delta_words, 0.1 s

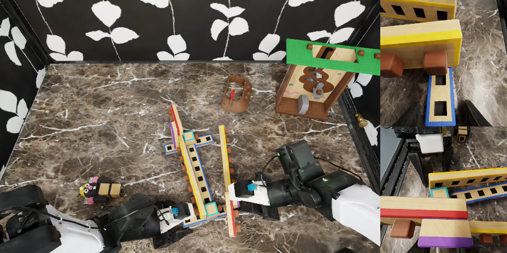R 111 620 162, -77 63 -2, -3 -1 100, 31. L -18 699 134, 80 56 20, 24 0 -97, 56. Camera 712, -1 85 53, 100 1 0

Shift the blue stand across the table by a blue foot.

R right 0 close 31 L right 3 up 3 away 4 tipaway 1 ccw 1 open 1
